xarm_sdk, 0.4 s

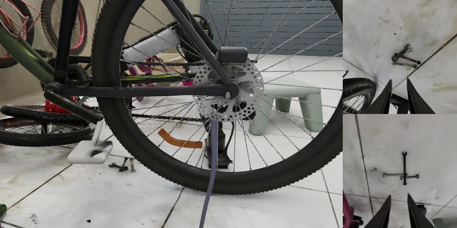R 76 -611 102, 1 2 -100, -99 12 -1, 31. L 317 391 101, -8 23 -97, 23 -94 -24, 28. Camera 118 1237 470, 4 -95 -32, -100 -5 0
right.set_servo_cartesian([76.2, -610.7, 102.2, -179.4, 1.0, -96.6])
right.set_gripper_position(283)
left.set_servo_cartesian([316.6, 391.4, 101.3, -166.0, 1.5, 14.2])
left.set_gripper_position(258)

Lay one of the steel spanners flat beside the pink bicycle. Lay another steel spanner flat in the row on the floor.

right.set_servo_cartesian([77.4, -610.4, 95.2, -180.0, 1.1, -97.0])
right.set_gripper_position(274)
left.set_servo_cartesian([319.5, 393.9, 97.2, -165.3, 0.6, 14.6])
left.set_gripper_position(260)
